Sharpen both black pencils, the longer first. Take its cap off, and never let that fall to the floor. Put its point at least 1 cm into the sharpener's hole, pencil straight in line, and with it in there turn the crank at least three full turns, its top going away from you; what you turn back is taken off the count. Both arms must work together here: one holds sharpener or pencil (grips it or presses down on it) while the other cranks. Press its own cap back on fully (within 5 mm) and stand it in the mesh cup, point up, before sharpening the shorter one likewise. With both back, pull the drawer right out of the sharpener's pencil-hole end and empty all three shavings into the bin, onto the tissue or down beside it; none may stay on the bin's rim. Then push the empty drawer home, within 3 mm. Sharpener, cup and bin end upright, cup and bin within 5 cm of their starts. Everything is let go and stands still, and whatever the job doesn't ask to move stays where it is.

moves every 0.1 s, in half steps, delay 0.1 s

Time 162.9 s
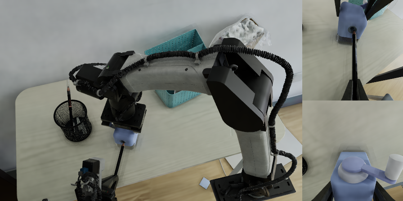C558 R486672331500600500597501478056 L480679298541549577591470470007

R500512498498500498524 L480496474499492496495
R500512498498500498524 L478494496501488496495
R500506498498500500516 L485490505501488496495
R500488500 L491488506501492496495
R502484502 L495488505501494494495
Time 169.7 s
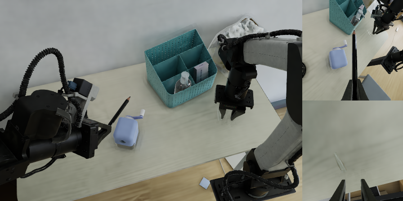C558 R560680344499598480597496478024 L479638315560564548579460454007

R477510526507508507500 L515476505505506493495
R480512523507506507500 L515476507505506493495
R479508516505506507500 L513478506505506495495
R481510513503504507500 L509482504505504497495
R482514507501504506500 L504490501
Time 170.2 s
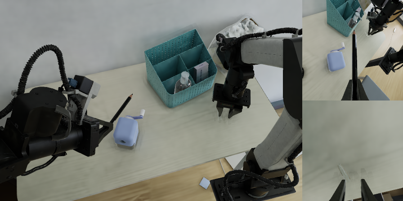C558 R560682347498599483597497475024 L480636316562562548578459452007

R483518503499504506500
R484518501499504506500
R484516499499504506500
R484516499499504506500
R484516499499504506500
R484516499499504506500
R484516499499504506500
R484516499499504506500
R484514499499504506500
R484514497497504506500
R484514497497504506500
R484516499499504506500
R484516499499504506500
R484516499499504506500
R484516499499504506500
R490500498499504506500
R496484499497504506500
R490482500499502506506
R484482497499500506506
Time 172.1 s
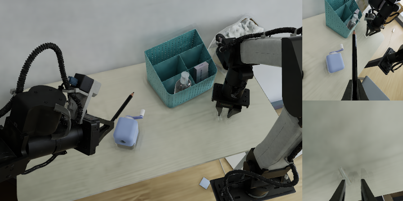C558 R559683348498599483597498475025 L481635316563561548577459451007

R478480496
R476478496
R478478496
R480478496
R482478499
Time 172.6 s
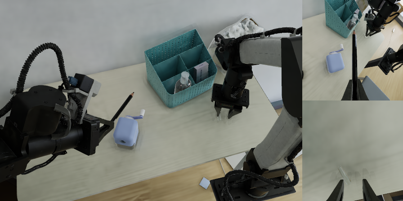C558 R559683347498598483597498476029 L481635316563561548577459451007

R482478501
R482478501
R482478501
R483480503
R489486504
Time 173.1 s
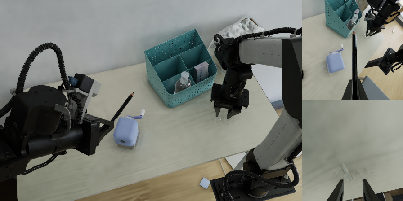C558 R558682347497598482597499475029 L481635316563561548577459451007

R495494503
hold
hold
hold
hold
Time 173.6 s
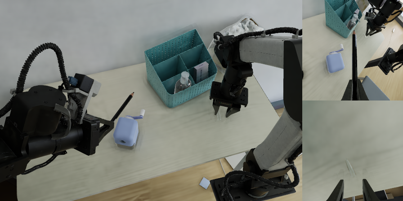C558 R557680347495598483597500474029 L481635316563561548577459451007

R500508502500498498500
R499514504
R499514504
R501520504
R501526506
R501528506
R501532504
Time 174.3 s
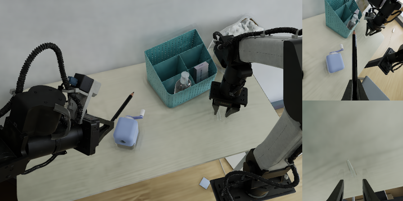C558 R556680347495598483597500475029 L481635316563561548577459451007

R502536502
R502536500
R502532498
R503530494
R503528492
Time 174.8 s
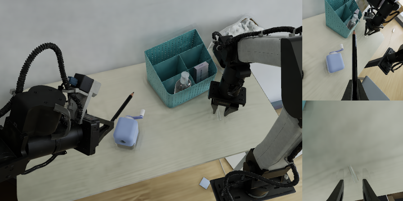C558 R556682349495599485597501475029 L481635316563561548577459451007

R504528491
R504528491
R504522491
R503512496
R502504500
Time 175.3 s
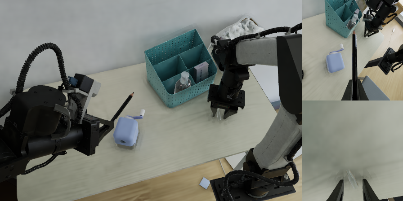C558 R556685348495598483597500475029 L481635316563561548577459451007

hold
hold
hold
hold
R500500498498498500495
R500500498498498500495
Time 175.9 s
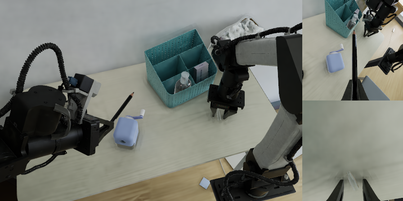C558 R556685348495598483597500475028 L481635316563561548577459451007

R500500498500498500490
R500498500500498500490
R500498500500498500490
R500498500500500500492
R500498500500500500493
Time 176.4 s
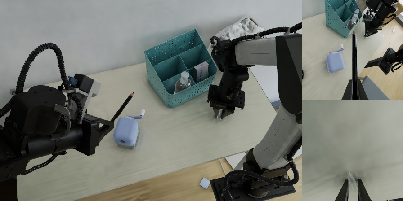C558 R556685348496598483597500475014 L481635316563561548577459451007

R500498500500500500495
R500498500500500500495
R500498500500500500495
R500498500500500500495
R500498500500500500505
hold
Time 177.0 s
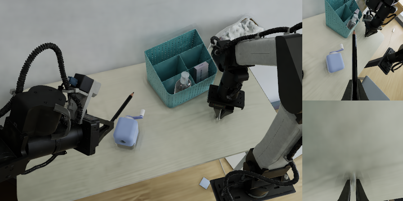C558 R556685348496598483597500475009 L481635316563561548577459451007

R503474494
R506450489
R499424484503502505500
R490402488508504510500
R459402488514508523500
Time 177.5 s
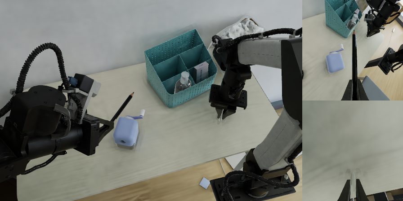C558 R557680346496598482597500475009 L481635316563561548577459451007

R432410483514512533500
R406418481514516543500
R394420489517522550500
R389418498518524554500
R385416505518526556500
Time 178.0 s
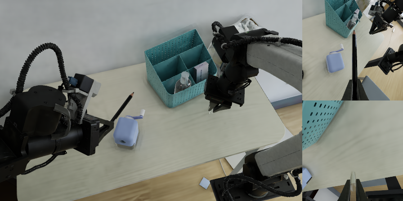C558 R544665343477597494594520472009 L481635316563561548577459451007

R379414516520526557500
R376410524524526559500
R376404532525526562500
R377398536527526562500
R379398539527526564500
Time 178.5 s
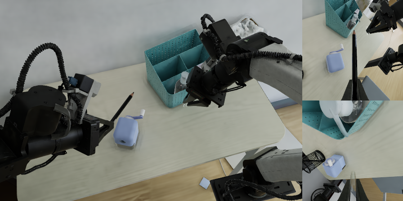C558 R524652342452587508581548466009 L481635316563561548577459451007

R381400539527526564500
R391402541525526562500
R398402544528524560500
R426416539524520547500
R448430529522516535500
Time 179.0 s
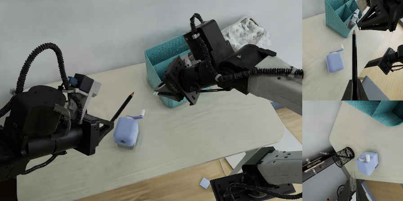C558 R505642344432570522561570463009 L481635316563561548577459451007

R465438522519512528500
R473446515518510522500
R475452512517508519500
R477456512517506519500
R483456515515506517500
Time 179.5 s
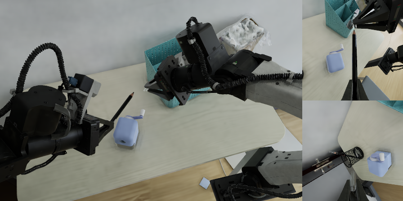C558 R501639344429565526555575462009 L481635316563561548577459451007

R489456518515506517500
R489454518515504517500
R487454516515502517500
R487454516517502517500
R489458516516502515500
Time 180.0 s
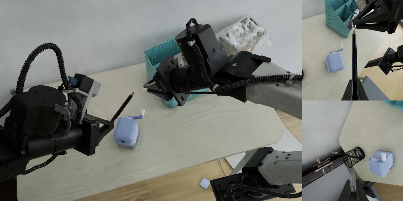C558 R500638344428564528553576462009 L481635316563561548577459451007

R489470514512502512500
R492484509507502507500
R495494505
hold
hold
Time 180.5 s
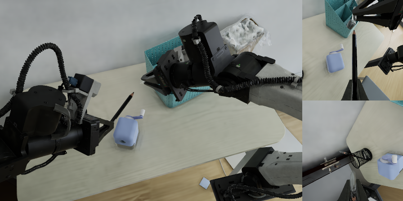C558 R498634346425557533548581466009 L481635316563561548577459451007

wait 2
R497502493500496500500
R494502489
R491502484500494500500
R489498484500492500500
R490498486500494500500
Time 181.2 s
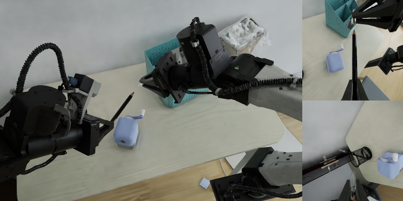C558 R497634345424557531548581467009 L481635316563561548577459451007

R490498486500494500500
R489498484500492500500
R491498484500492500500
R491498484500492500500
R489498482500492500500
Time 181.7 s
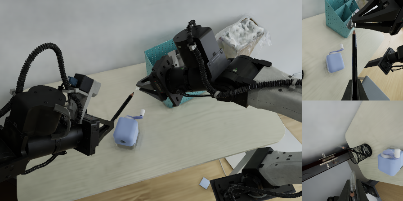C558 R496634342423557529549581469009 L481635316563561548577459451007

R489498480500492500500
R489498480500492500500
R489500480
R488498475
R487500473
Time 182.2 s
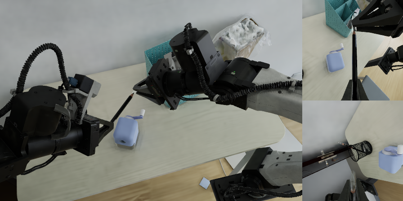C558 R493634339422557527551582472009 L481635316563561548577459451007

R487500473
R491500482
R491498480
R488498475496496501500
R488498475496496501500
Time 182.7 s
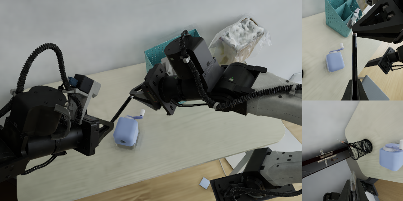C558 R492634336423557528551582472009 L481635316563562548577459451007

R488498477496496501500
R490498478
R491498480498496502500
R493498482498496502500
R493498484498494502500
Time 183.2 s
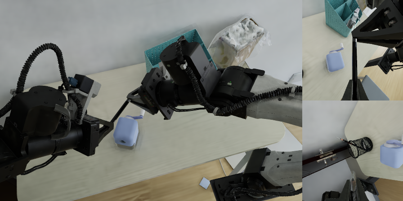C558 R490634333423558528551581472009 L481635316563562548577459451007

R493498484496494501500
R493498484496494501500
R492498486496494501500
R493498484496492501500
R492498486496492501500
R492498486496492501500
R492498486496494501500
R492498486496494501500
R492498486496494501500
R494498489498494502500
R494498489498494502500 L501500504
R494498489498494502500 L501500504
R494498489498494502500 L502498502
R494498489498494502500 L504498503
R494498491498494502500 L501498504
R494498491498494502500 L501498504
R494498491498494502500 L501498504
R494498491498494502500 L501498504
R494498491498494502500 L501498504
R494498491498494502500 L501498504
R494498491498494502500 L501498504500500498529
R494498491498494502500 L501498504500500498529
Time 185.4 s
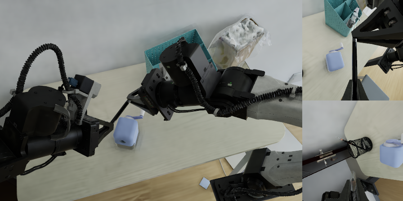C558 R490634332423558527551581471009 L481635315563562547577459451010

R496498497 L502500502500500500520
R512500535507514497500 L496510497
R514500543509520498500 L494514497495500505500
R515500541509518498500 L494514497495500505500
R512500535509516498500 L479498484495500505500
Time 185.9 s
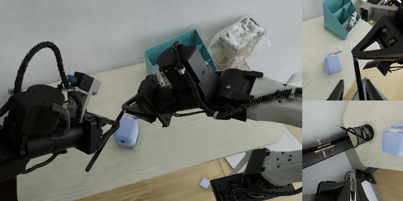C558 R488634326420557517552581472009 L482633316565559549576458450034

R509500528509514498500 L463482471495500505500
R505500519507510497500 L448468454
R504498513504506499500 L438450440
R501498508 L451462446
R481490505508498499500 L451478436495504505500
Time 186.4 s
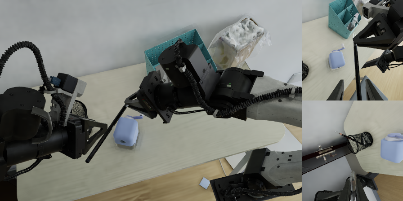C558 R489634330422558523551581472009 L476629313563559550577459451034

R462484505513494498500 L448490427493504507500
R446478504517492497500 L442488416493504507500
R431474499523486494500 L449484423495504505500
R421470498528484493500 L457490435493504505500
R414468500532482492500 L461500448491500506500
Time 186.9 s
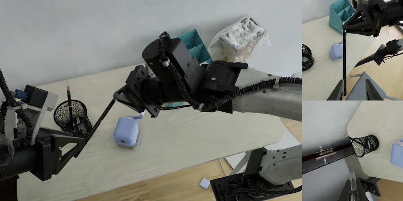C558 R482632333423558526553581476009 L467622302565557550575458449034

R439478499526486493500 L468506462490498508500
R441478501530486491500 L477506471493498507500
R435478500532484490500 L483504483495498505500
R431480497533482488500 L486502487
R433484498537480485500 L488500488
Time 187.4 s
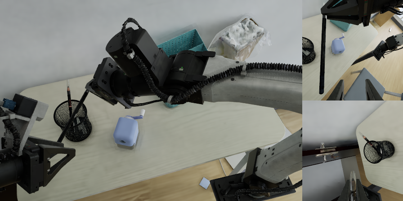C558 R468625335423556530557582494009 L463622296564559549576459449034

R439488499542478481500 L488498488
R441490501548476480500 L492498490
R447496500551474477500 L495500495
R458502498551474475500
R462500499553472477500
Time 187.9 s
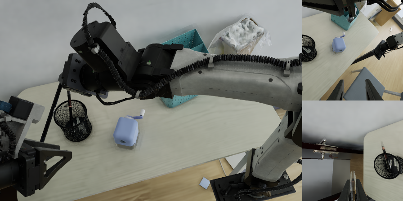C558 R454620337422552535561577520009 L462622295564560549577459450034

R468500498553472477500
R468500498553472477500
R466496498555472480500
R464494497554470482500
R462494499554470482500
